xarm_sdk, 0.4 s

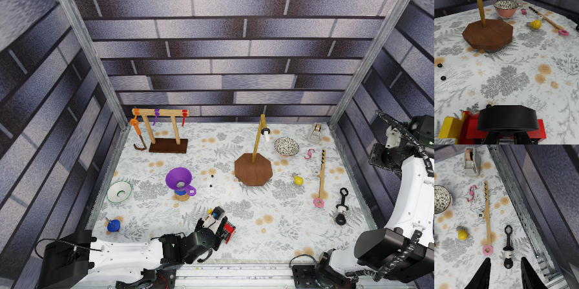R 290 -467 300, 49 -22 -84, -40 -91 0, 35. L 159 41 104, 68 -57 -46, -64 -77 0, 16. Camera -120 59 893, 63 0 -78, 0 -100 0
right.set_servo_cartesian([290.4, -466.5, 299.8, -179.8, -32.6, -23.9])
right.set_gripper_position(315)
left.set_servo_cartesian([159.1, 41.1, 104.1, 179.5, -62.5, -39.6])
left.set_gripper_position(144)

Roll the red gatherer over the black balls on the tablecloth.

right.set_gripper_position(320)
left.set_servo_cartesian([157.2, 45.3, 88.8, 181.2, -61.9, -41.0])
left.set_gripper_position(0)
